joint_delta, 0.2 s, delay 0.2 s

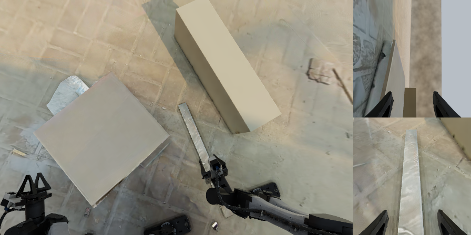R joints 60 79 18 11 44 39, 235 -48 47, 84 6 -55, 7 -100 0, 69. L joints 61 136 86 49 70 -90, 402 622 145, 99 -16 -1, 2 3 100, 54. Camera 348 99 890, 14 -9 -99, -32 -95 4

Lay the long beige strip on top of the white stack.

R504504500490508508501 L500501498502498499501
